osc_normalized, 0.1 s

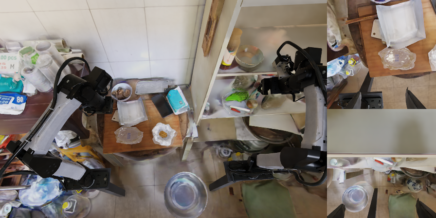R 279 -447 321, 48 -1 -88, 0 -100 1, 92. L 246 270 268, 24 0 -97, -8 -100 -2, 54. Camera -150 22 933, 50 -1 -87, -5 -100 -2

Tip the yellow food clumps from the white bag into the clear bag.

[0.000, 0.000, 0.000, 0.000, 0.000, 0.000, -1.00, -0.010, -0.062, -0.024, 0.002, 0.026, 0.001, -0.18]
